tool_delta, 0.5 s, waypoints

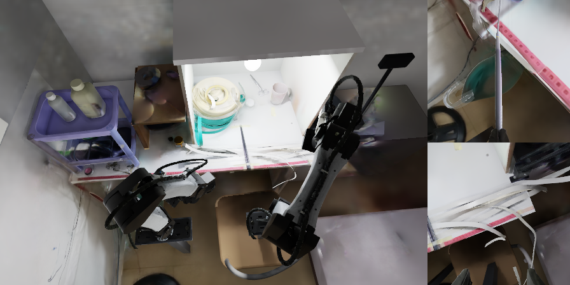R 315 686 377, 13 87 47, 96 0 -28, 48. L -207 911 296, -65 68 33, 53 10 84, 3. Camera 938, -2 87 49, 100 2 0

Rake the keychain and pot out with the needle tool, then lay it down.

R500500500500500500501 L502496499502501501497
